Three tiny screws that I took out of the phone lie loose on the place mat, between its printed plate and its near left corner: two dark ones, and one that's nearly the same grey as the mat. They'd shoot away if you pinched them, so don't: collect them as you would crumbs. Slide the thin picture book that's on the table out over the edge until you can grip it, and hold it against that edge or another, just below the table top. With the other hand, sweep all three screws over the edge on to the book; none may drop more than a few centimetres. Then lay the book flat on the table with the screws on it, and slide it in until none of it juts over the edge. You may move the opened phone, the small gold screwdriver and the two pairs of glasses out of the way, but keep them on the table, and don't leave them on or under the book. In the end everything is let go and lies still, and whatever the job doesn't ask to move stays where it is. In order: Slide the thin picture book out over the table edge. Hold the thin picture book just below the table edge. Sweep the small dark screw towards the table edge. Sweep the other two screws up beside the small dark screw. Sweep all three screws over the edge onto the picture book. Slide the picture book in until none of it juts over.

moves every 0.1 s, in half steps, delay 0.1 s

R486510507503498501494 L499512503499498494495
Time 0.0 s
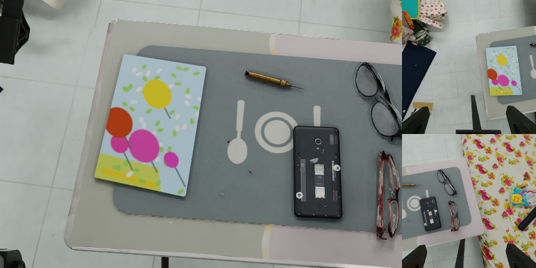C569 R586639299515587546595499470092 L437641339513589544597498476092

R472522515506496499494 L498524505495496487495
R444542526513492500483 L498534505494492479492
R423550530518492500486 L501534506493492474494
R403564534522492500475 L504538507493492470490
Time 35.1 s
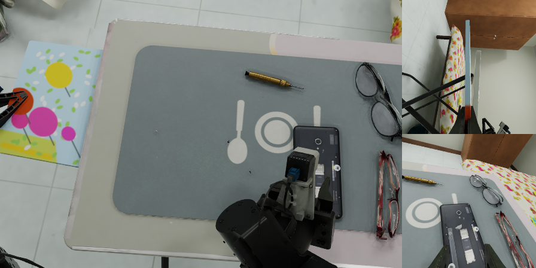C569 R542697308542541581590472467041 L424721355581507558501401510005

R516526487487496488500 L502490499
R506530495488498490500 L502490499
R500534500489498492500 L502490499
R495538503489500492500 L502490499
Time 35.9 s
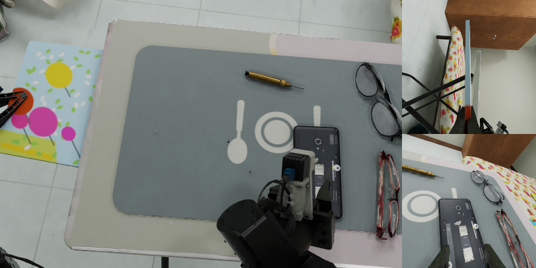C569 R541700308543543579589466470041 L424721355581507558501401510005

R488524508 L502490499
R489524505 L502490499
R495522503 L502490499
R498520501 L502490499
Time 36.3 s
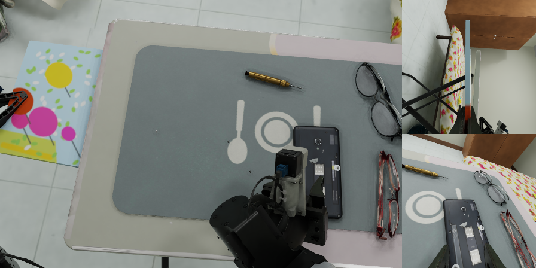C569 R539701310543544579589466470041 L424721355581507558501401510005

R500516500 L502490499
R502516499 L502490499
R502516499 L502490499
R503518496 L502490499
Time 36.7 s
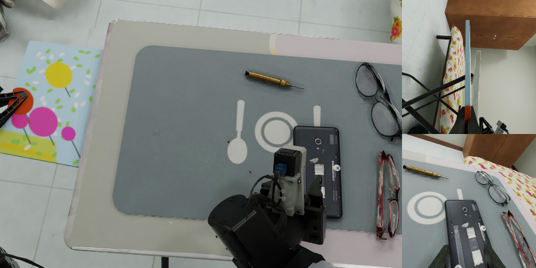C569 R539701310543544579589467470041 L424721355581507558501401510005

R504514498 L502490499
R502508499 L502490499
R502504499 L502490499
L502490499
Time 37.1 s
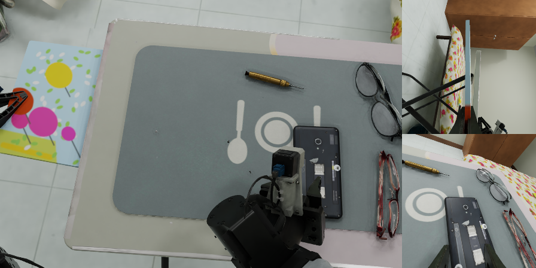C569 R539703310543544579589465471041 L424721355581507558501401510005

L502490499
L502490499
L502490499
R500518509 L502490499
R497536520 L502490499
R497544524 L502490499
R496542527495500494500 L502490499
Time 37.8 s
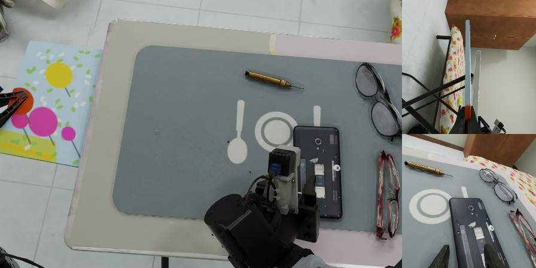C569 R538706312542543580590467470041 L424721355581507558501401510005

R484530531 L502490499
R475524531 L502490499
R471518526 L502490499
R469518523493496499500 L502490499
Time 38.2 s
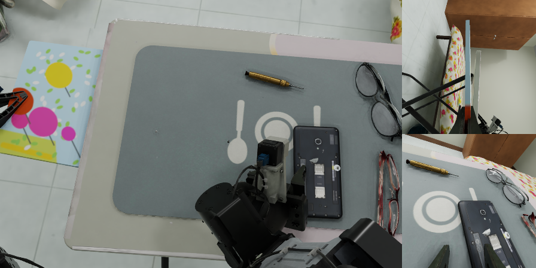C569 R534709318544541580589467468041 L424721355581507558501401510005

R467518519492496497500 L502490499
R461518520493496499500 L502490499
R455518521493496499500 L502490499
R455518521491496500500 L502490499
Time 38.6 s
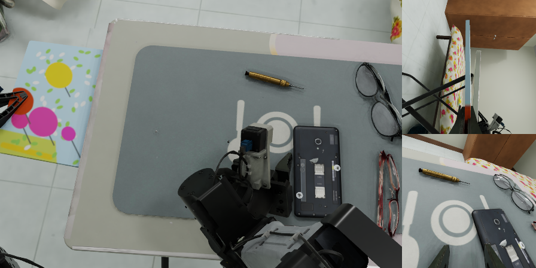C569 R529709322545541580588466468041 L424721355581507558501401510005

R455518521492496502500 L502490499
R456516523494498501500 L502490499
R454516524495498503500 L502490499
R454516524495498503500 L502490499
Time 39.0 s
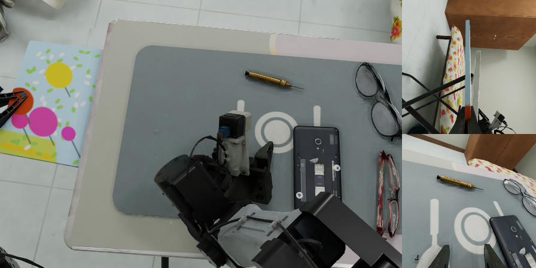C569 R521709328545541579588465469041 L424721355581507558501401510005

R456516523495498503500 L502490499
R456516523495498503500 L502490499
R454516524494496501500 L502490499
R454514524 L502490499
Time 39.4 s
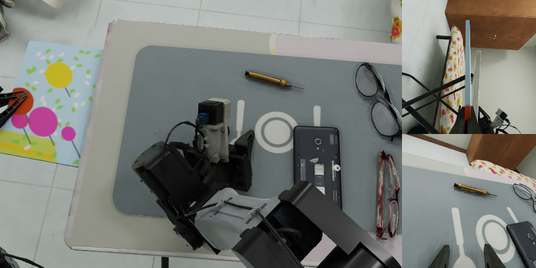C569 R514710333545542579588465469041 L424721355581507558501401510005

R454514524 L502490499
R454514524 L502490499
R457514522 L502490499
R461514520 L502490499
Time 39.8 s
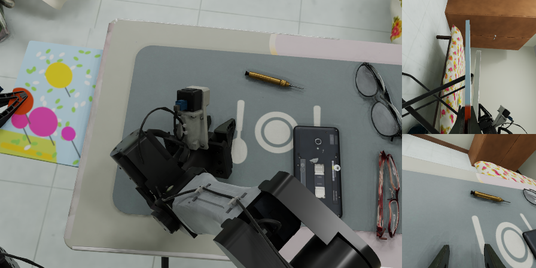C569 R507710337544542579588464470041 L424721355581507558501401510005

R476514510 L502490499
R487514502 L502490499
R499502494 L502490499
R503490492 L502490499
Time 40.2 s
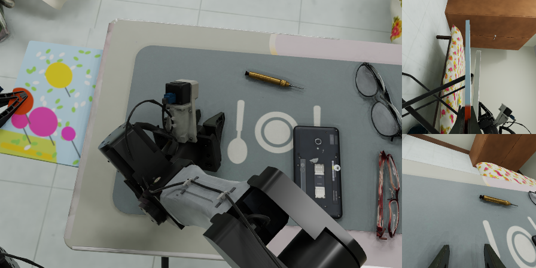C569 R504710339544542579589465470041 L424721355581507558501401510005

R510472488 L502490499
R514456484 L502490499
R518446482 L502490499
R520440483 L502490499
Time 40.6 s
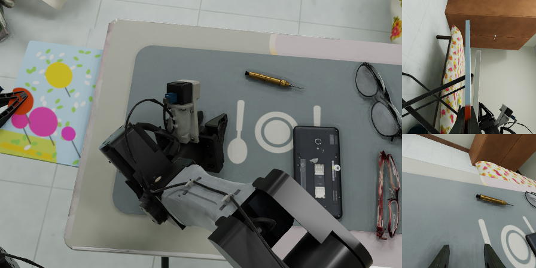C569 R505708338544544578588463471041 L424721355581507558501401510005

R516458487 L502490499
R513476491 L502490499
R511490490 L502490499
R509492491 L502490499
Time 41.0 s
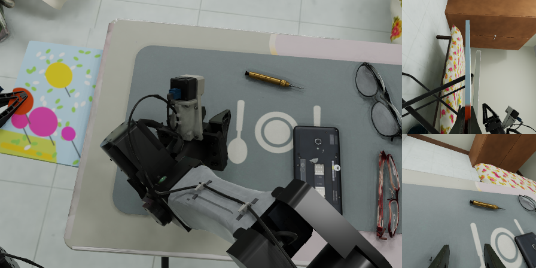C569 R506702337544543579589465470041 L424721355581507558501401510005

R509490491 L502490499
R510490493 L502490499
R506490495 L502490499
R502492499 L502490499
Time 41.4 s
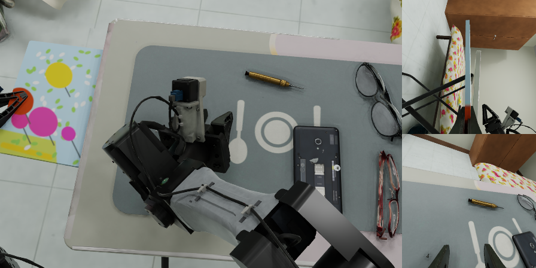C569 R507702336543544579589464471041 L424721355581507558501401510005

L502490499
L502490499
L502490499
L502490499
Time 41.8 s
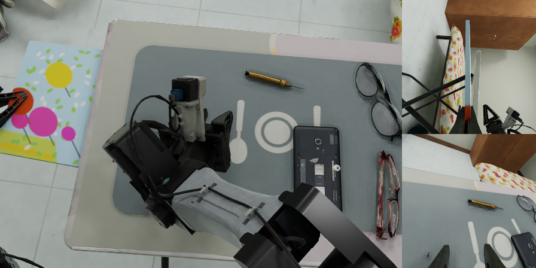C569 R507701336543544579589464472041 L424721355581507558501401510005

L502490499
R513500500502492504500 L502490499
R522500500504482507500 L502490499
R537500501501472506500 L502490499
R541504501496462502500 L502490499
R540510500495456498500 L502490499
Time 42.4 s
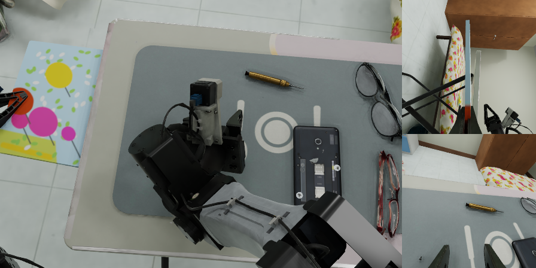C569 R511700336533542585594474476041 L424721355581507558501401510005

R533516499495450498500 L502490499
R526518498493448499500 L502490499
R521516498494446501500 L502490499
R513512500495448503500 L502490499
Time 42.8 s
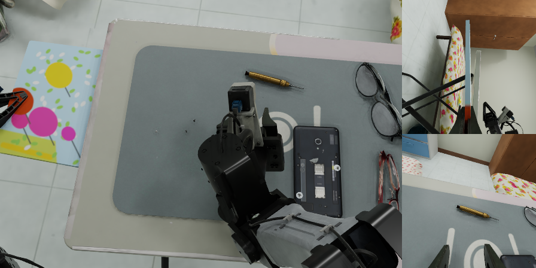C569 R521700336515541590597477494041 L424721355581507558501401510005

R504510500497452504500 L502490499
R488510499497462504500 L502490499
R479508499496474502500 L502490499
R467508501498482501500 L502490499
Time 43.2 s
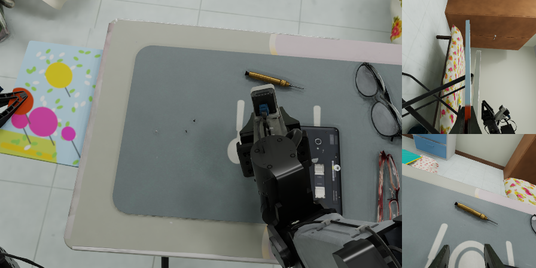C569 R525701336499543590597479511041 L424721355581507558501401510005

R466508504501490502500 L502490499
R464512505501494502500 L502490499
R470514507 L502490499
R475518508 L502490499
